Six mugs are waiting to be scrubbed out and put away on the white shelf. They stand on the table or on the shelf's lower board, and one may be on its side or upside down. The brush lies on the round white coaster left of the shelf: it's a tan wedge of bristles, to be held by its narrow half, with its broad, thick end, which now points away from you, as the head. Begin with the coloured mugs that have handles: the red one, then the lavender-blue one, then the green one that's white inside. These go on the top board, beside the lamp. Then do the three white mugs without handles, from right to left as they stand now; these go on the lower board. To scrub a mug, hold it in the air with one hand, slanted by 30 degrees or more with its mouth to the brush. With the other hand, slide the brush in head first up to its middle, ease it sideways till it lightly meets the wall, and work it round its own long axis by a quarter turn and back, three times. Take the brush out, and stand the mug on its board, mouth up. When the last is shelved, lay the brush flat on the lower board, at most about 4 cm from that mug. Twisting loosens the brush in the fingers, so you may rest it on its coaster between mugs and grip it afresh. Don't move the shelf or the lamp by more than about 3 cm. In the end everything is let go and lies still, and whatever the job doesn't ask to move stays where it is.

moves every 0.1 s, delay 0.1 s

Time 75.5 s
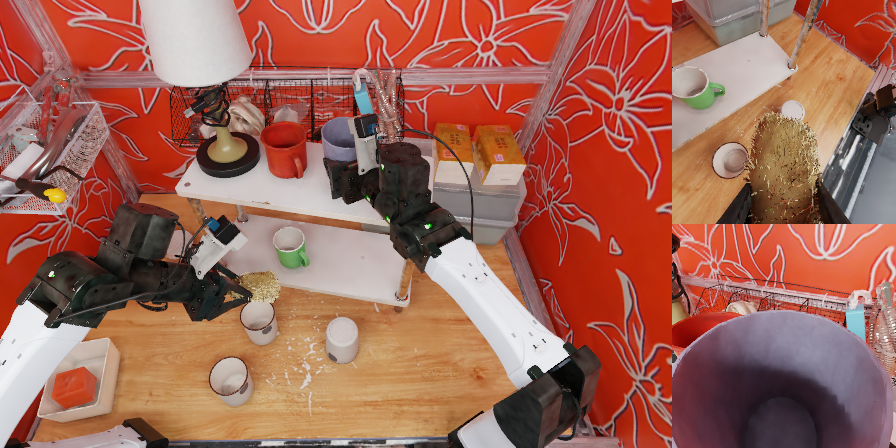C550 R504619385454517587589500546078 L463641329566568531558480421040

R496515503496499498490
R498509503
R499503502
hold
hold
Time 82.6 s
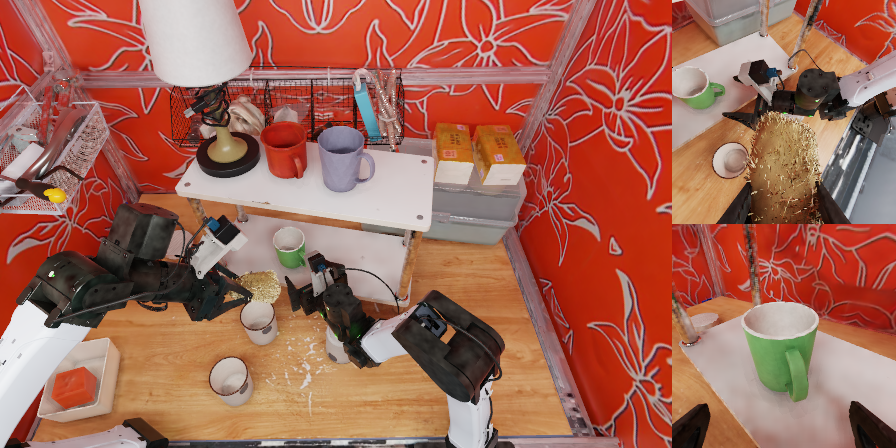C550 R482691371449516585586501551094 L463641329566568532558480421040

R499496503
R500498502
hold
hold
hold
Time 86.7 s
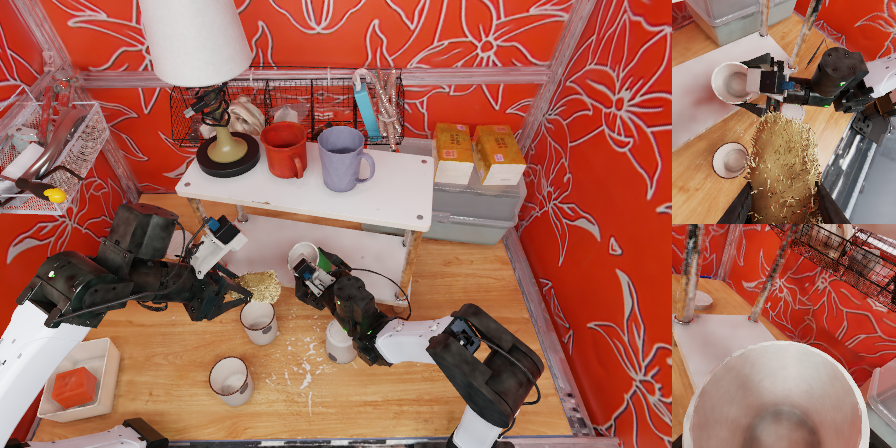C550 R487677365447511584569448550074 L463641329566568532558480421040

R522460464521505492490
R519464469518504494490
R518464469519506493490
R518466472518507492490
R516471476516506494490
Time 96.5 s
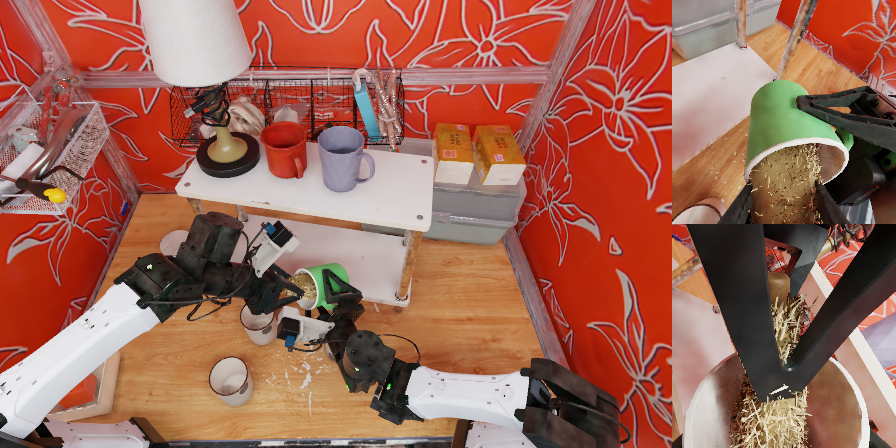C550 R492659342459496591545412516074 L483656338574562525550473418039

R501498500 L497502503
R501498500 L498502503
R501498500 L498502503
R502498501 L498502503
R501498501 L498501503
R501498500 L498502503
R501498500 L498501503
R501498500 L498501503
R501498501 L498501503
R501498500 L498501503482487494490
R501498500 L498501502465476487490
R501498500 L499502502448466481490
R501497501 L499503501438460477490
R502497501 L499503502433458475490
R502496500 L500504502430456474490
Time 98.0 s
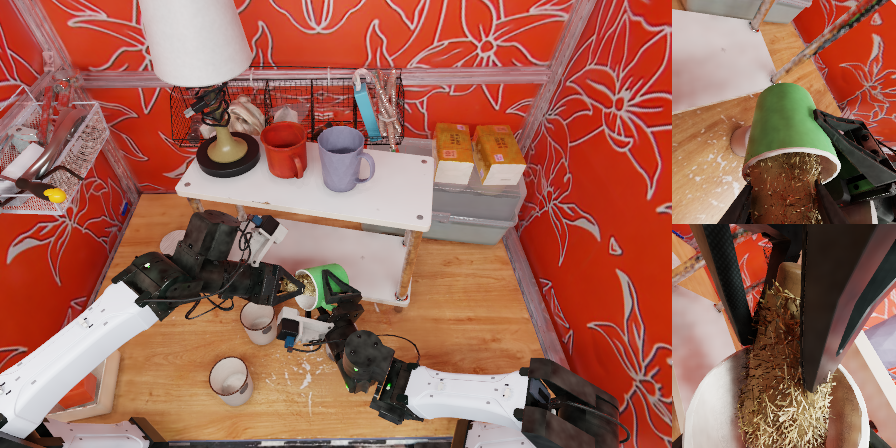C550 R492660342459497591543411516074 L483654338577559522563431464039

R501495500 L500506501429456473490
R501495499501500503490 L500506500428457473490
R501494500501500504490 L500505499441465477490
R500494499501500504490 L500507498452474482490
R500494500501500503490 L501508498485496496490
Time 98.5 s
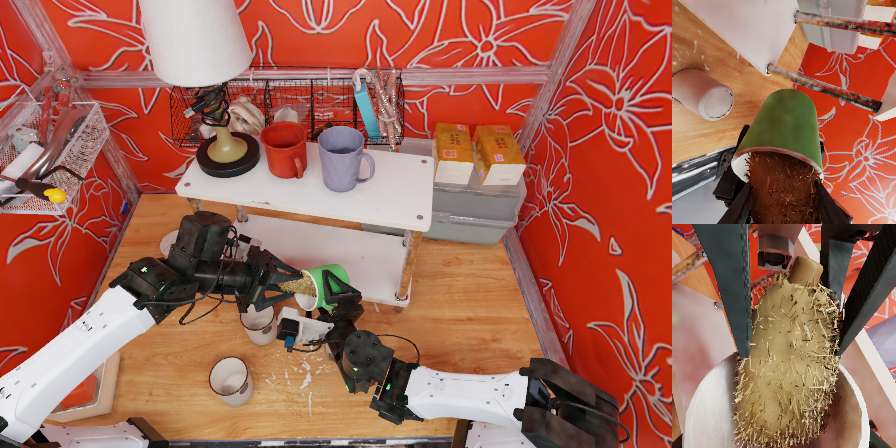C550 R492660343460497592544411516074 L483654338583552523537420546039

R500496499 L500508498514515507490
R500497500 L500509498537530517490
R499498499 L500510498550538523490
L500512498558543526490
L499513499563544528490
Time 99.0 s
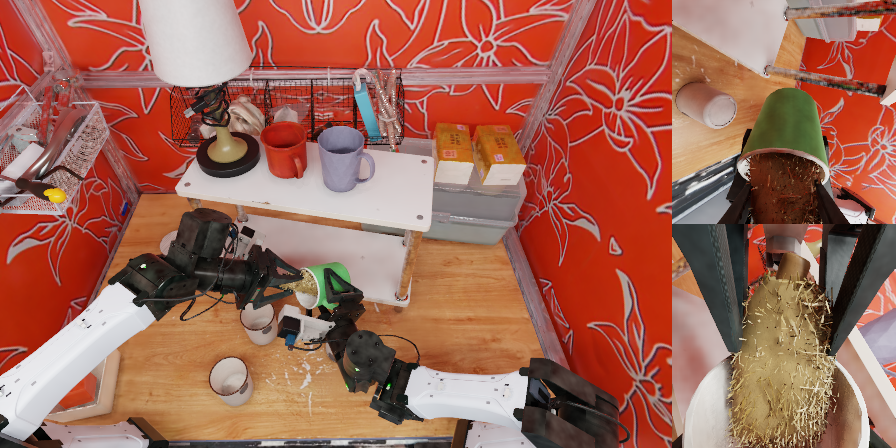C550 R492659343462495592546412515074 L483653338581556520558419494039

L498512502566544529490
R498500499 L498511504567544529490
R498500499 L498511505555536525490
R498500499 L497510505543528520490
R498500499 L495502502527517514490
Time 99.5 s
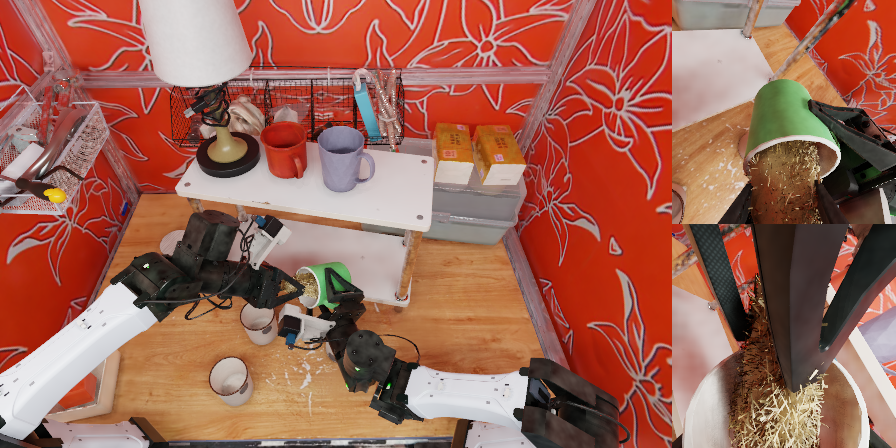C550 R493659343461495592546412515074 L484654337576560525554462425039

R498500499 L493494497515509509490
L485486491508504506490
L479479484505502503490
R502502501 L471474479503501501490
R503503501 L467472476
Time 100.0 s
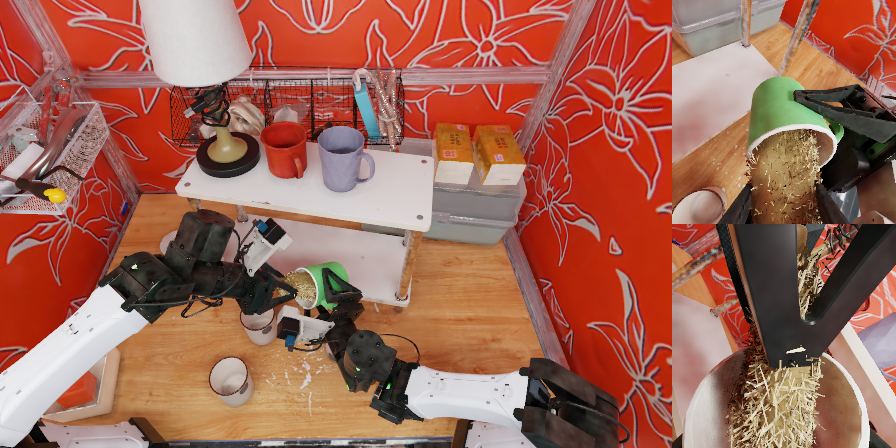C550 R491658342459494591546413515074 L477649334573563529554474420039

R503503501 L475479480
R508489500498501502490 L474482485499504500490
R510479499497499505490 L478481479497510497490
R508478499496498504490 L486477473497515494490
R507480500495497503490 L490484478500514491490
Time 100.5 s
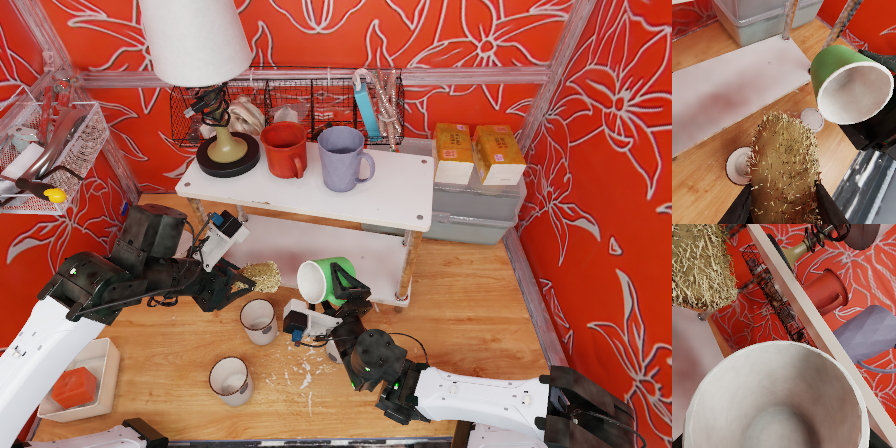C550 R496647341462488592557419513074 L458645337559569541568483429039

R505489502493497500490 L494493483502513489490
R504494503492497498490 L493500491504510488490
R499501502493496496490 L503500491503512488490
R498500503493495496490 L506499497506512487490
R499498503492494497490 L506497503509511486490
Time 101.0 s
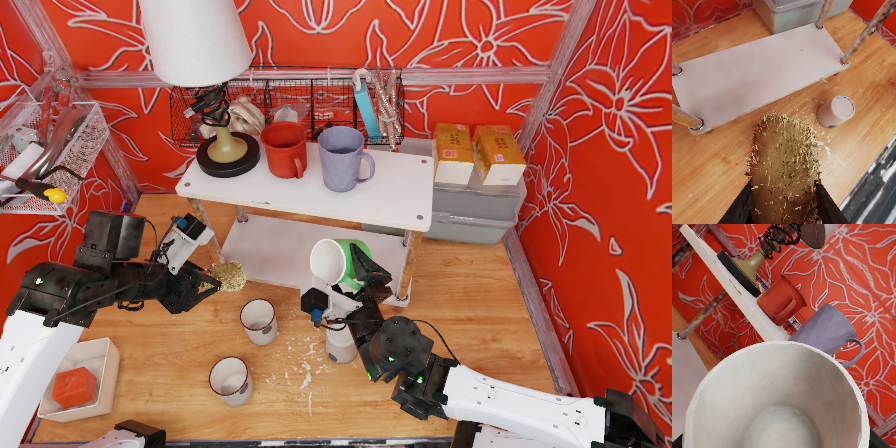C550 R503635341465487593566426514074 L443651340551571548576488436039

R502492503492494498490 L500499507510509486490
R500495502493494498490 L508492504510511486490
R500496503493494498490 L509491507512512486490
R499499506492494497490 L508492509513511486490
R501496508491494498490 L501496513514509487490
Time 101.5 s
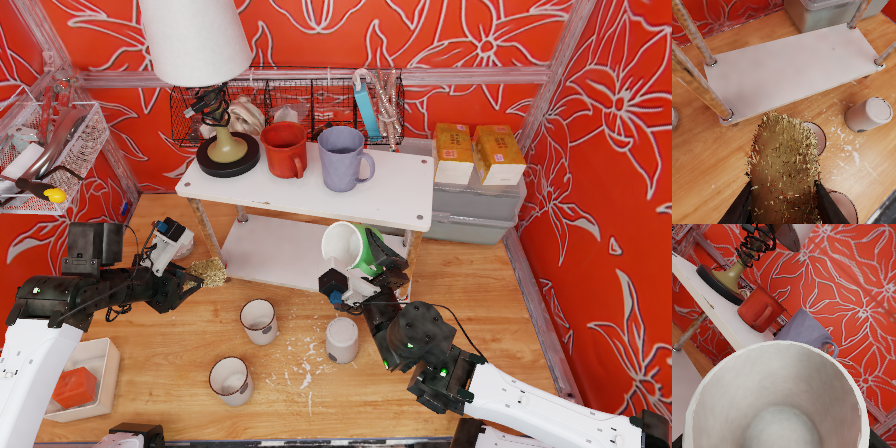C550 R508626342465486593571432517074 L432657345544569557583492445039

R499499505492494498490 L509491510513511487490
R500499507491494499490 L510490512515512487490
R501501510490494499490 L509490515516512487490
R504498514490494499490 L502495518516510488490
R500502511491494499490 L510490515515512488490
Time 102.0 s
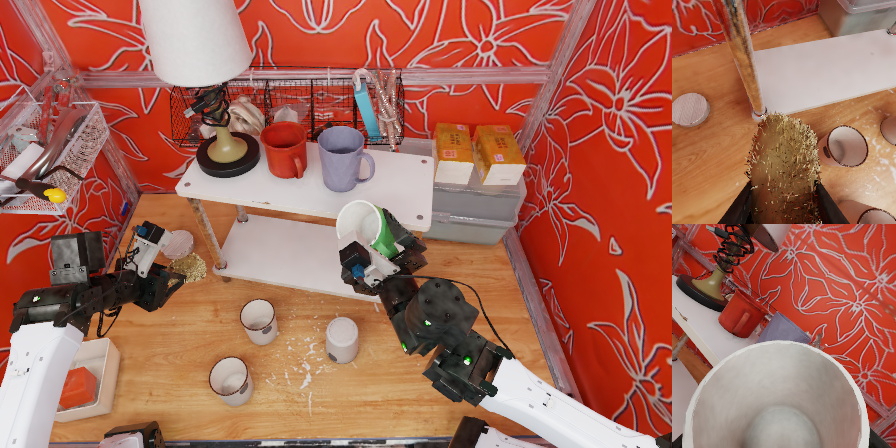C550 R515616345466486593577440519074 L419664351536565567589496455039

R499505512490493499490 L510490518516513488490
R500507515488493500490 L509492521517513489490
R505504520487494501490 L502497525517511489490
R499508517489493500490 L510493520516513490490
R497513519487492501490 L511491523517513490490
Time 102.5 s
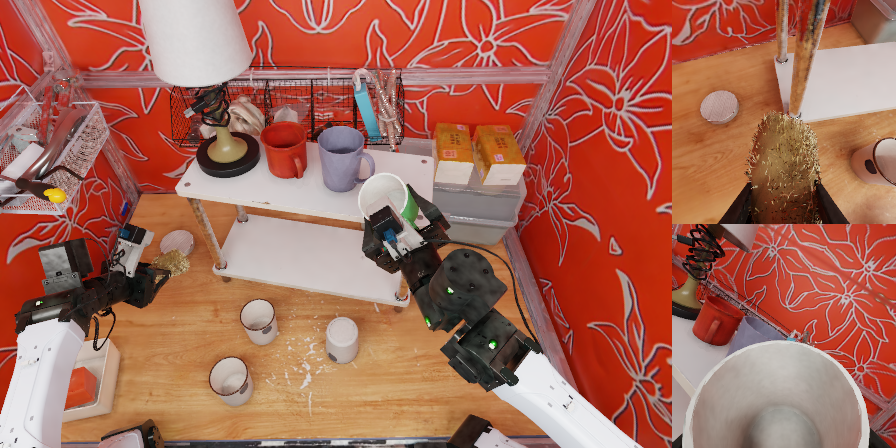C550 R523607350469487594583448520074 L408670358528561574594499465039

R497518523486492501490 L510490526519513491490
R502514528485493502490 L504495530519512491490
R498515522486493502490 L510493525517513491490
R497516521486492503490 L512491527518514491490
R498518522485491504490 L513490530519514491490
